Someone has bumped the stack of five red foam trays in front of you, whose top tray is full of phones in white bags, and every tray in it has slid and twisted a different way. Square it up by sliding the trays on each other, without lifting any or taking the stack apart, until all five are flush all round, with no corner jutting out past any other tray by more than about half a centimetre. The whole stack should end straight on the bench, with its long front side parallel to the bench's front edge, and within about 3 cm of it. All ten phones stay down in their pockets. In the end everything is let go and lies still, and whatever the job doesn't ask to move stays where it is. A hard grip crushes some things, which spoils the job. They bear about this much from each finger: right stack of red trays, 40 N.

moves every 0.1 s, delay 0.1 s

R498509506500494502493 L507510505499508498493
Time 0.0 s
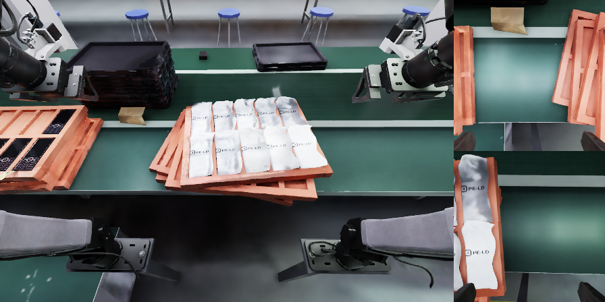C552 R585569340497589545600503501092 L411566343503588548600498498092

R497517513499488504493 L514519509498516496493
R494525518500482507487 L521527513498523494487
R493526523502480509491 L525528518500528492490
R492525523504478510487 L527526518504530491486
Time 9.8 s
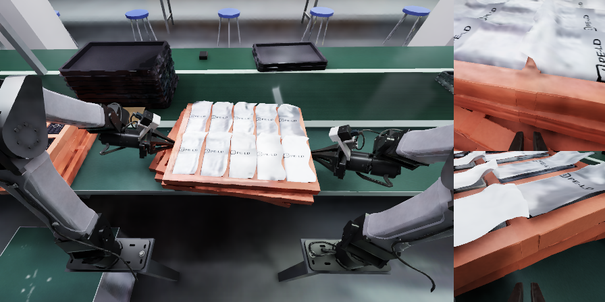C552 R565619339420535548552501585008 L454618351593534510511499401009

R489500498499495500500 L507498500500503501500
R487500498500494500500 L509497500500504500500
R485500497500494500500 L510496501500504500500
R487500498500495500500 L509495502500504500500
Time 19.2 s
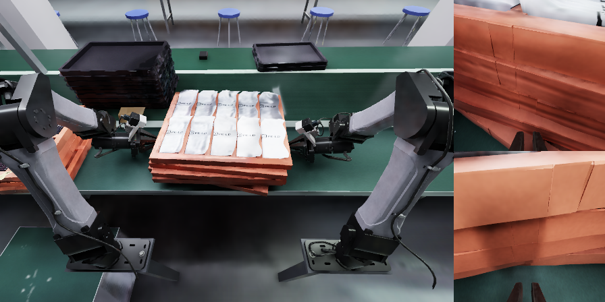C552 R549632356409535522524502597009 L439628363592531525527497404009

L498507500501500504500
L498506500500500504500
L499503500
hold
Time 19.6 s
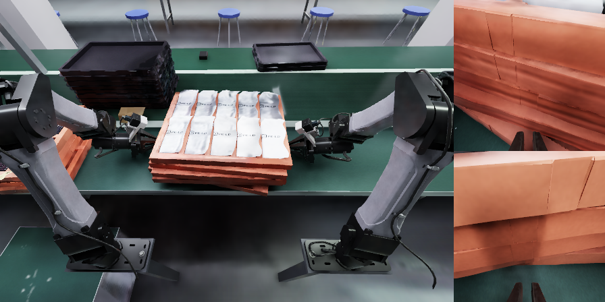C552 R549632356409535522524502597009 L438630363590535525527498404009

hold
hold
hold
hold
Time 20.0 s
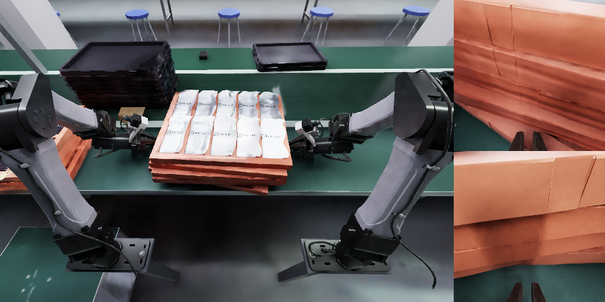C552 R549633356409535522524502597009 L438630363590536525528498404009

R500499505 L497499499501499499500
R501498509500499500500 L494499498501498499500
R501485504 L495487503
R500470499 L497474508
R500470496 L503473508501502499500
R501473497 L508474507501503499500
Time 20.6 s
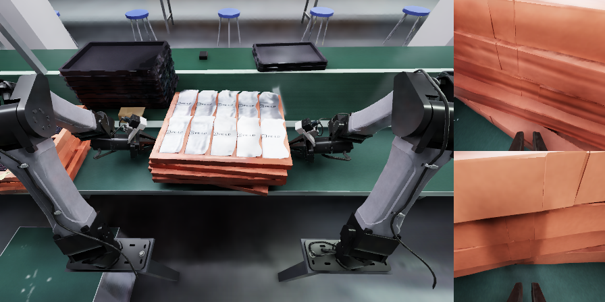C552 R549631356409535521523503597009 L436629364590536526529498404009

R495480500501498500500 L513479502501504499500
R490485501501497500500 L519483498500506499500
R486485503501495500500 L521484498500506499500
R485485504502495500500 L519484499500506499500
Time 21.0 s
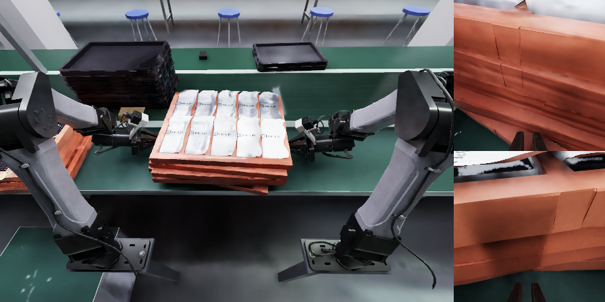C552 R547630355408535518520503598009 L440628364591536523525499403009

R486482501500496503500 L520481494498505496500
R484478496499496506500 L526478489496507492500
R479469496501494511500 L529471487496507489500
R474460495503493515500 L533464486496508485500
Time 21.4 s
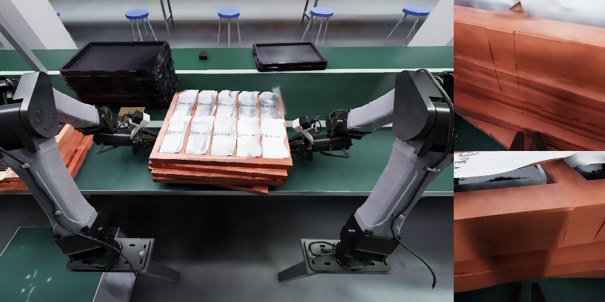C552 R546629355408535517520503598009 L440628365590536523525498403009

R470456503504491516500 L529462488498507484500
R467453510505490517500 L525460490499505484500
R467453517505490517500 L520461491499504485500
R465453520506489519500 L517462492499503485500
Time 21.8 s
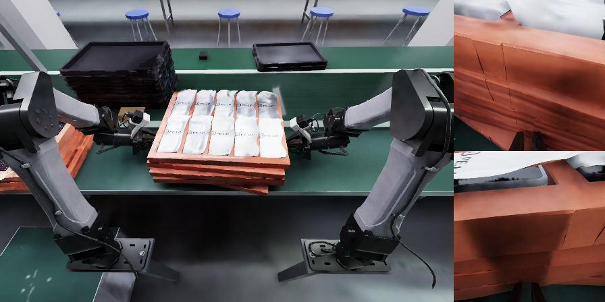C552 R544629357408537515517502599009 L440628364591536522525498403009

R465454512505490519500 L519462492499503485500
R467454504504491520500 L521462491499504485500
R477464500502494515500 L517468494500503488500
R486473502501497511500 L511475496501502492500
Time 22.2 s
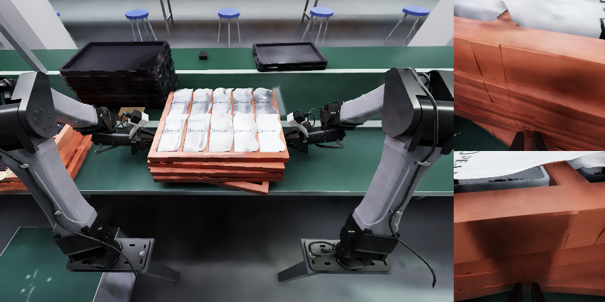C552 R543629361408537513515501599009 L439628365590536524526498403009

R494481504500499506500 L504481499501500496500
R501489506499501502500 L499486502501499499500
R501489506 L499487501
R509488506500504503500 L490486502501496499500
R516488505500506503500 L484486502501495499500
R516488505500506503500 L483486501501494499500
R511493502500504503500 L490491499501496499500
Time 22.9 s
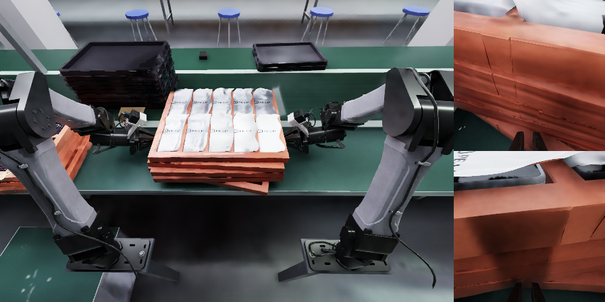C552 R546629362409538516517501598009 L435627365589536527530498405009

R504497499500502503500 L499495496
R499500497500501503500 L503498496
R499501498 L502498498
R499502500 L502498500
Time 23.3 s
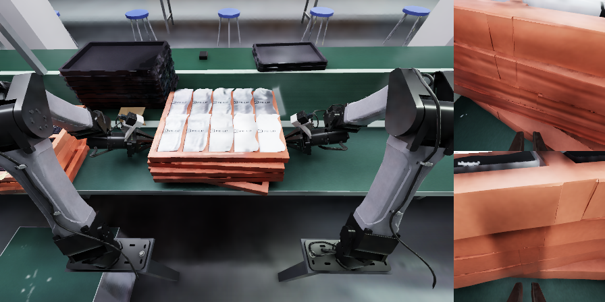C552 R547631361409538517518501598009 L435629364589536528531497405009

R499502501 L502499500
R499504500500500503500 L502501499
R499503500499500503500 L502501499
R499500501500500503500
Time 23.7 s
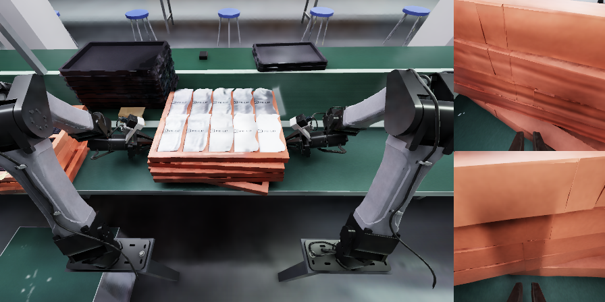C552 R546633360409538517519502598009 L435630363589536528531499405009

R499496502 L501498501
R499494502501500503500 L501497501
R499494502 L501497501
R499494502 L501497500
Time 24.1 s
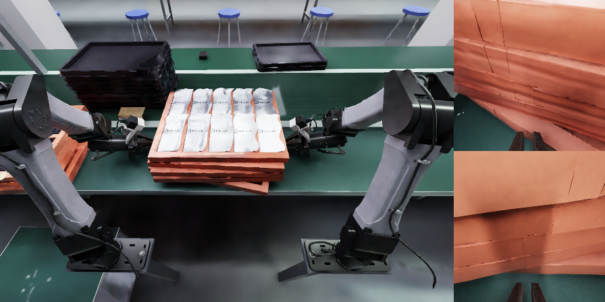C552 R546634360409537517519502598009 L435631363589536529531500405009

R500495501 L501497500
R500496501 L501497500
R500497501 L501497500
R501498501 L501497500
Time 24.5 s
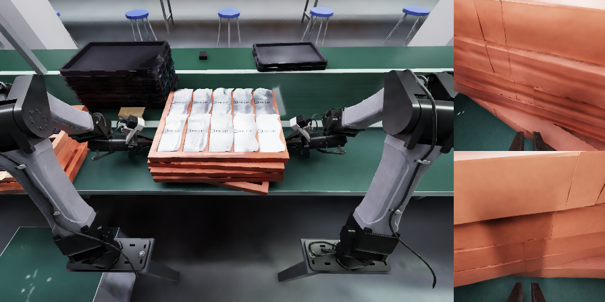C552 R546633360408535517518502598009 L435631363589536529531499405009

L501497500
L500497500
L500497500
L500498500
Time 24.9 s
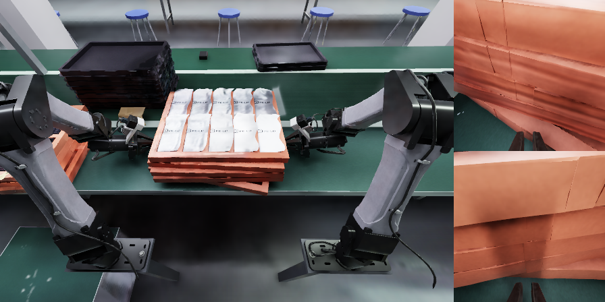C552 R546632360408535517518501598009 L435631363589535529531498405009

L501498500
hold
hold
hold
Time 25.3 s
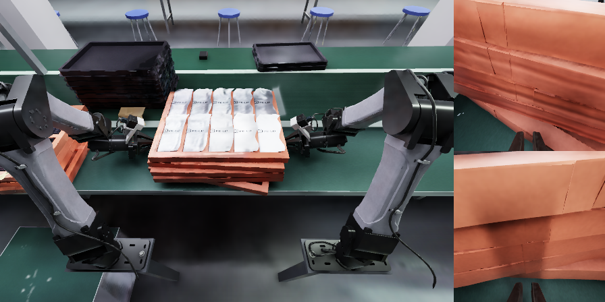C552 R546632360408535517518502598009 L435630363589535529531498405009

hold
hold
R495501503500499499500 L506499500501502500500
R490500505500497499500 L512498500501504500500
R487500507500496499500 L516498500501506500500
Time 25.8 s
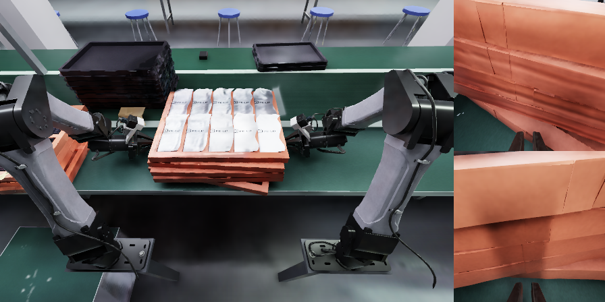C552 R546632361408535516518501598009 L436630363589535528531498405009

R483501506500495500500 L518498500501507500500
R482498496497495503500 L518495496498506497500
R481494488494495506500 L518492491496505494500
R477487484494494510500 L521484492498506490500
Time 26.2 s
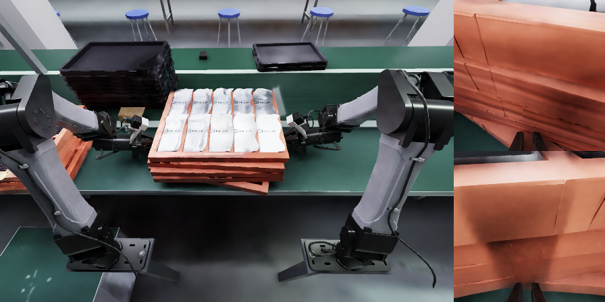C552 R543632363407535514515500599009 L439630362590535525527498404009

R471480480493493514500 L524476493500506487500
R470477478494493515500 L524473502502507486500
R469474475495493516500 L524470511503508485500
R468474473496493516500 L524470518503508486500
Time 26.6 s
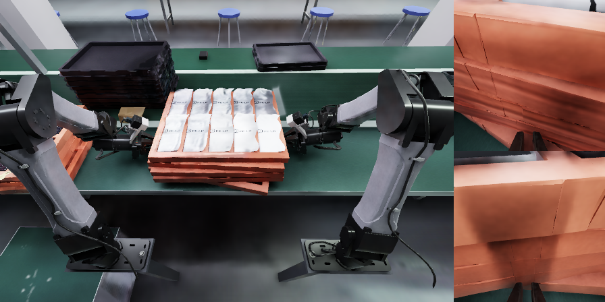C552 R543632363407534513515501599009 L439630363590535525527499404009

R468474471496492516500 L525470524503509485500
R469474472498492514500 L528474520501509484500
R470474473500492512500 L530477517499509484500
R471474473500493511500 L532478515497510484500
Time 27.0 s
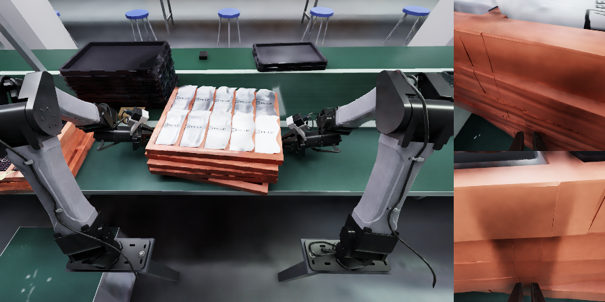C552 R541631360405530512514504599009 L438628372591534525526503403009

R471474474502492510500 L532480516496510485500
R472475476503492509500 L533483516496510486500
R472476477503492509500 L533487514496510487500
R473477479503492509500 L530489507496509488500
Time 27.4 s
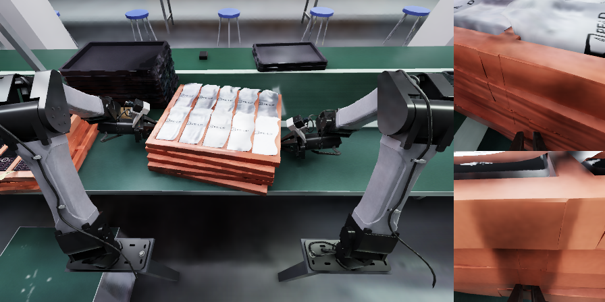C552 R540631357405529511513505599009 L439625379593530523523502403009

R474476482504492508500 L529490501496508489500
R482484488504495504500 L520498499497505494500
R489492490504497500500 L511506501497503498500
R495499493503498495500 L503514504497501502500
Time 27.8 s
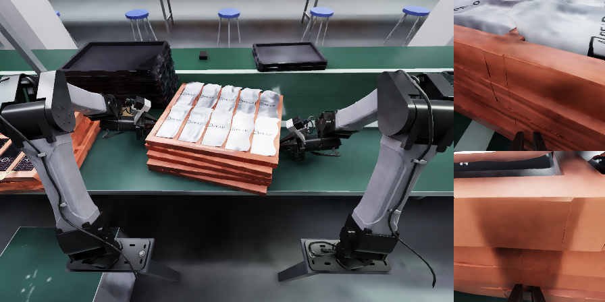C552 R540631356405528511512505599009 L439625380593530522523500403009

R502506495503500491500 L494521506497500506500
R509506493502503492500 L486520508497497506500
R516505491502505492500 L479520510497496505500
R516501494503505493500 L481519507497496504500
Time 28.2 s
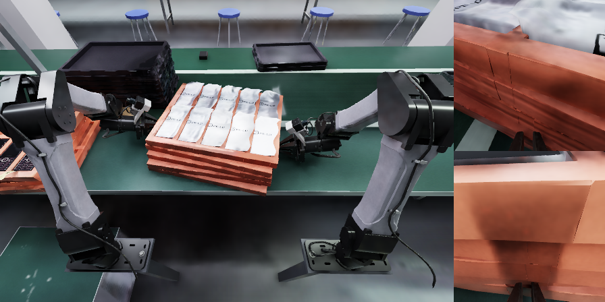C552 R540633353405531510513507599009 L439625381592531522523501403009

R511503497505504493500 L485524505496497505500
R504506495505501493500 L492527500496499505500
R500510493505500493500 L497530498496500505500
R500509496505500493500 L498531498496500505500
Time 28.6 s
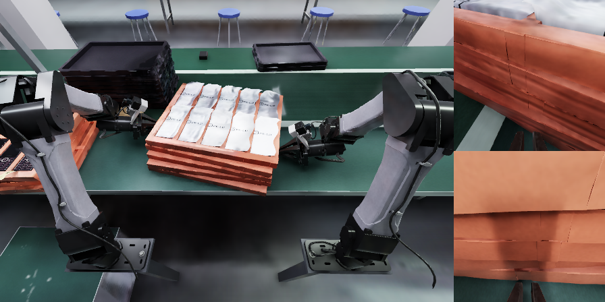C552 R543634352406532513516507598009 L435627382591532525526500403009

R501509497506500493500 L499531497497500505500
R500509497505499494500 L499532496496500505500
R499509496505499494500 L499532496496500505500
R498510496504499494500 L498531496496500505500
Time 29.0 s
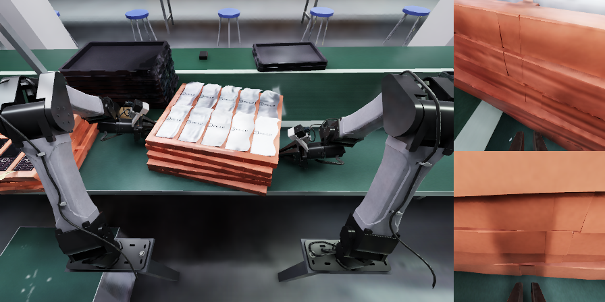C552 R543636351407534513516506599009 L435630381591534525526501403009

R498510495504499494500 L498529497496500505500
R498508497504499494500 L498526497496500504500
R499507498503499495500 L498524498496500504500
R499506498503499495500 L499523498496500503500
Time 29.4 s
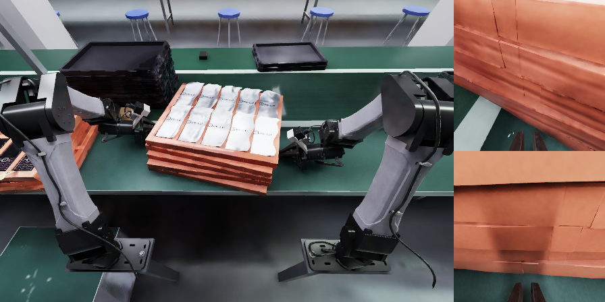C552 R542637350407535513516505599009 L435631381590535525526502403009

R499506498503499495500 L499523497496500503500
R499505498503499495500 L499523497496500503500
R499504498502499496500 L499520497496500503500
R500501500502500497500 L499512499498500502500
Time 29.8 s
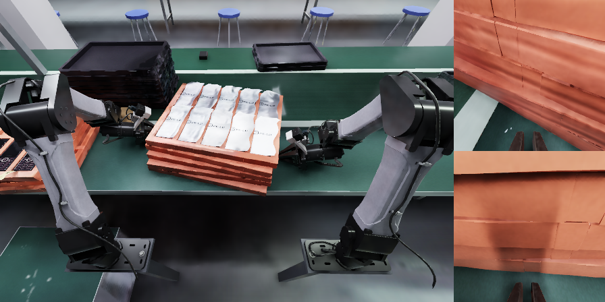C552 R542639349408537513515504599009 L435636380590537524526499404009

L499504500
R501498501
hold
hold
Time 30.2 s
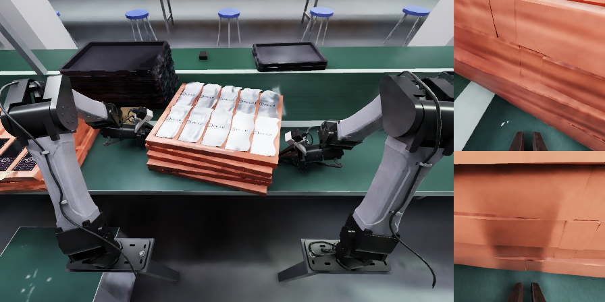C552 R542639350409539513515501599009 L435637380589538524526499404009

hold
hold
hold
hold
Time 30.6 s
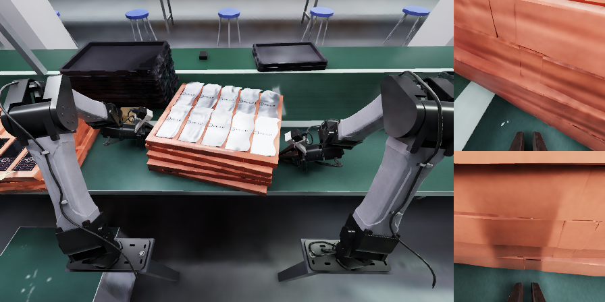C552 R542639350409539514515501599009 L435637380589538524526499404009

R494499502500498501500 L506499497500501500500
R490499504500496501500 L511499494500503500500
R486499506500495501500 L515499491500503500500
R486499509500495501500 L517497491501504500500
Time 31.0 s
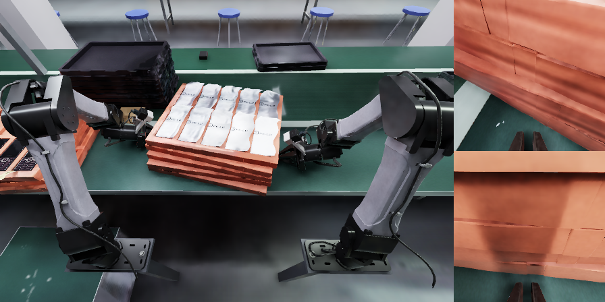C552 R540638350409539511512500599009 L437638379590538522525498403009

R488495505499496504500 L520493487497504497500
R487492500498496508500 L524491482493505494500
R483484501501495512500 L533483475488507489500
R480475502503494516500 L544475467485508483500
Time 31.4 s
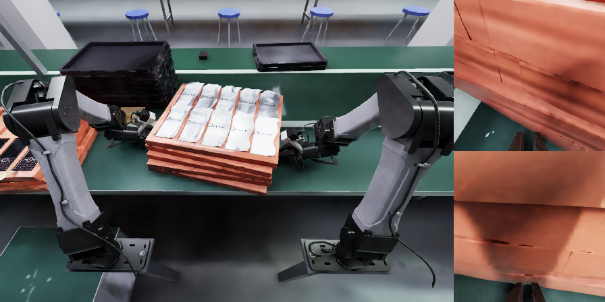C552 R539638350409540510511500599009 L438638378591536522524499403009

R479472502503494517500 L547473465483509481500
R483470506504496518500 L549469459484509480500
R487467509504497519500 L551464453484509478500
R487468509504497519500 L551464454484509478500
R485468509505496519500 L550465458483510478500
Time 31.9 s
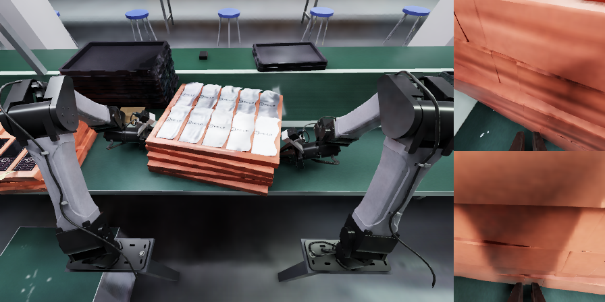C552 R541638350409539512513502599009 L439638374591536522524499403008

R484468511506496518500 L550465460484510478500
R486469513505497518500 L551465455485510478500
R486469513505497518500 L551465456485510478500
R485469513506496518500 L550464459485510479500
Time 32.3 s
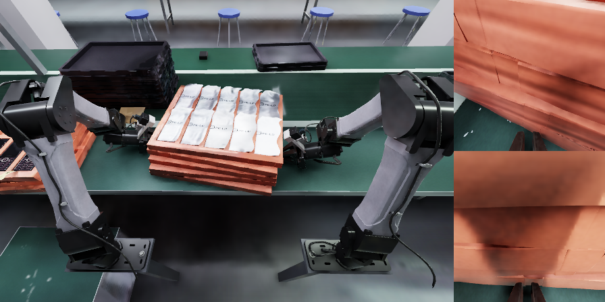C552 R542638351409539513516503599009 L439638371591535522524498403008

R485469514506496518500 L550464461486510479500
R487470516506496518500 L551464457487510479500
R486470515506496519500 L550463460487510479500
R486470515506497519500 L550463458488510479500
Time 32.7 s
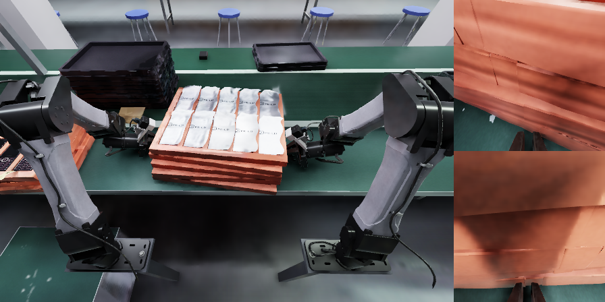C552 R544638352410541514517505598009 L441638367591536521523499403008

R486471515506497520500 L550463458488511478500
R485471515506497520500 L549462461488511478500
R486471517506497520500 L550461459489511478500
R484471515506496519500 L549462462489511478500
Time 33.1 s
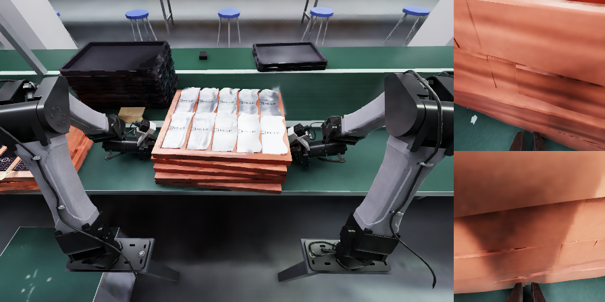C552 R546638353410540515519506598009 L442638365591536521523499403008

R486471517506497519500 L549461459490511479500
R483472515507496519500 L548461463490511479500
R480472511506495519500 L546461467490510479500
R484480510505496515500 L533471480493508485500
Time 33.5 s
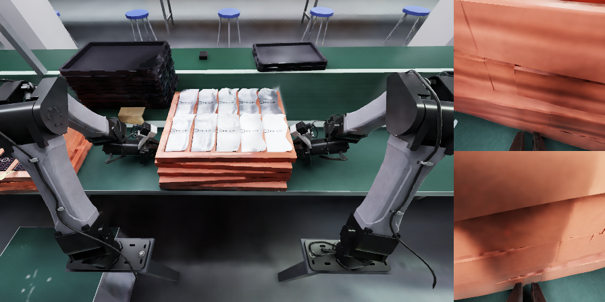C552 R548637356411541518521505598009 L444638361591536520522498402008

R489489511505497511500 L521479489496505491500
R496496513505499507500 L511487496498503497500
R502504515504500503500 L501494503500501503500
R502504514504500502500 L500495504500501503500
R511504513504503503500 L491495504500498503500
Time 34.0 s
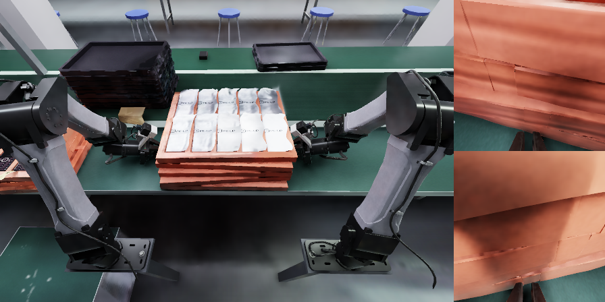C552 R549637358411541519521502598009 L444638361591536520522498402009

R519504508502506503500 L483494503500495502500
R527489494502510505527 L475480494501491500527
R532475480502513508527 L470466484501489497527
R527458466504514509540 L475451473502488496540
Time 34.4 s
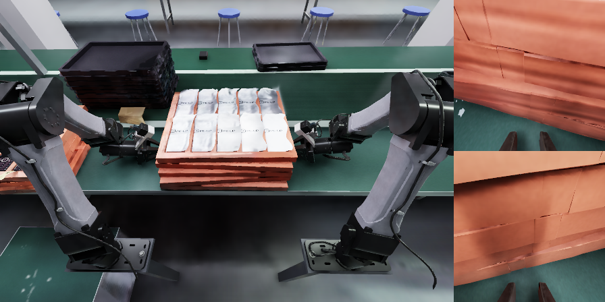C552 R555637356412541526530503595035 L438637359589537526529499404035

R519445464507513510528 L483441468504489494528
R507445457507512510535 L497440459505489493533
R499451452506512511521 L504442454505489492519
R491463453504510510518 L512454454504491492515
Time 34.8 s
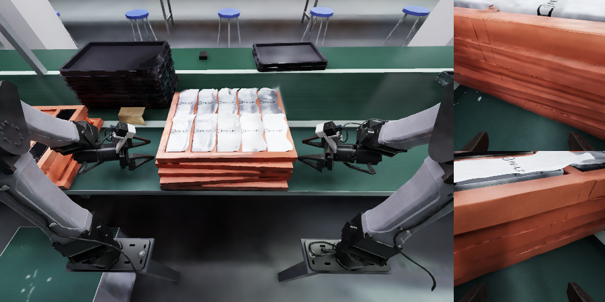C552 R560621343417535543544493590082 L434622347586534539540505408079

R487472460502508510508 L513463462504492492506
R487480468500507510500 L513473468503493492500
R491487478499505510500 L509480479502494493500
R490492493499499508500 L511484494502500495500
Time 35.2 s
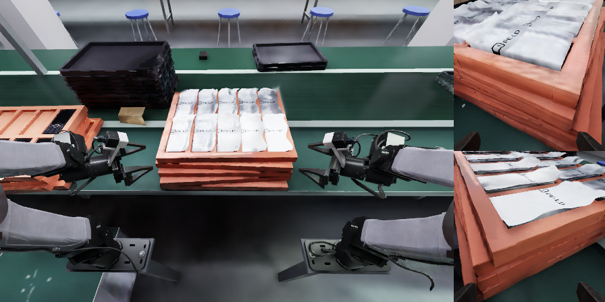C552 R556614331419530551551491586090 L438615334584529546547506412084

R488495504499494507500 L513488505502505496500
R486498507499492506500 L515492508501508496500
R486496509500492505500 L515492508501509496500
R490494510502493504500 L511489509503507497500
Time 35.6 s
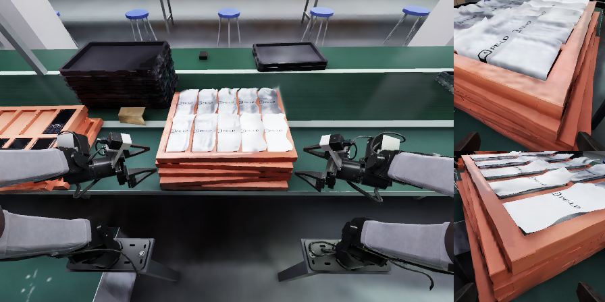C552 R552616330415529545546496589090 L442616334587528541542502409084

R494493511503494504500 L508486510505505498500
R495493512503495503500 L507486510505505498500
R495493513504495503500 L507488511504505498500
R494493513504494503500 L507489512504505498500
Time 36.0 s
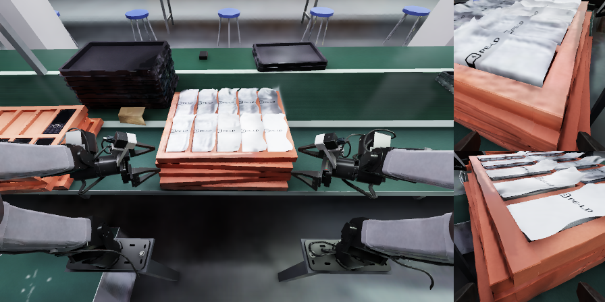C552 R549616331413529540541497591090 L445616335589528536537503407084

R496494513503495503500 L507489511504505498500
R498493512504496503500 L504488509505503498500
R499492509504497503500 L502487508504502498500
R500492508504498503500 L501486507505501498500
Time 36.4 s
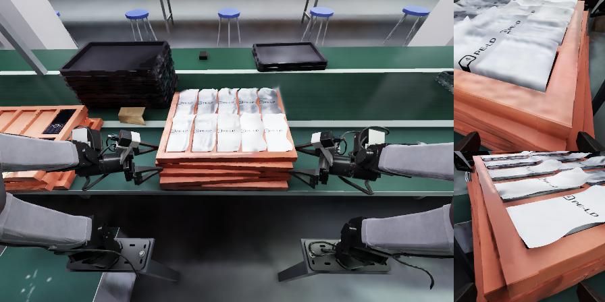C552 R548617332412529538539498592090 L446617336590528534534503406084

R500492508504498503500 L501486507504501497500
R500492507504498503500 L501486506504501497500
R500492507504498503500 L502486506503501497500
R500493506504498502500 L501488505503501498500
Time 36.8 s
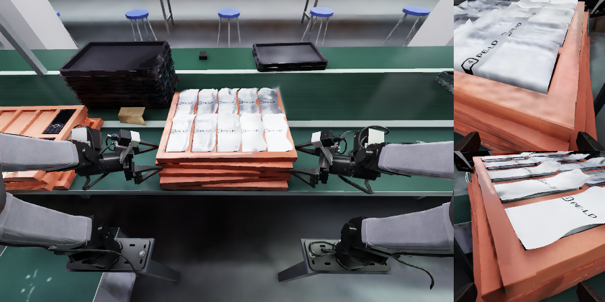C552 R548616333411527538538498592090 L446616337590527534534504406084

R499495504503499501500 L501491504
R499497502 L500494502
R500499500 L500497500
L500498500
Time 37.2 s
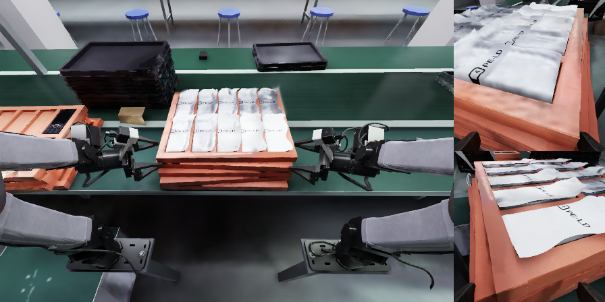C552 R548615334411526537537495593090 L446614338591525534533505406084

hold
hold
hold
hold
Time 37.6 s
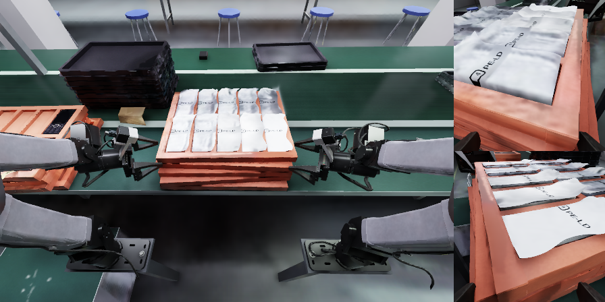C552 R548615334411525537537495593090 L446613338591525534533506406084

hold
R496501500500498500500 L503501500500502500500
R493502500500496500500 L507502500500504500500
R490502500500495500500 L509503501499505500500
R489503501500495500500 L509505500498505500500
R489500497499495502500 L509505496497505498500
R488498494499494504500 L510504491496505496500
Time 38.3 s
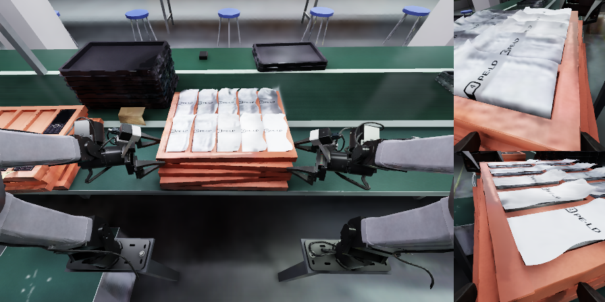C552 R546615334409525534534496594090 L449612339593524529528507404084

R484494491499492507500 L510502488496505494500
R480490488499489509500 L512500485495506492500
R476486485500487512500 L514498481494507490500
R473482482501485514500 L516497477493508488500
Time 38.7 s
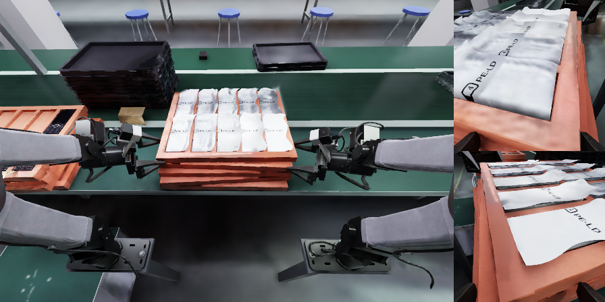C552 R546615334409525534534496594090 L449612339593524529528507404085

R474480478502486514493 L515496475494508488493
R476479475504487514493 L515495473495507488493
R477480471505488513486 L514495471495507488486
R479480468506489513486 L514495470496507489486
